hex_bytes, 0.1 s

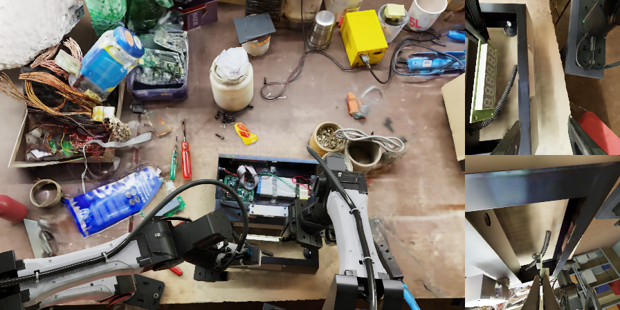R 122 917 156, -47 86 -22, -4 -26 -96, 2. L 2 898 92, 58 80 -15, -12 -10 -99, 47. Camera 1019, 0 93 36, 100 0 0

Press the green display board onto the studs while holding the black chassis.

82F81B87F7F57F4808FFF7E681781477B8177507C7
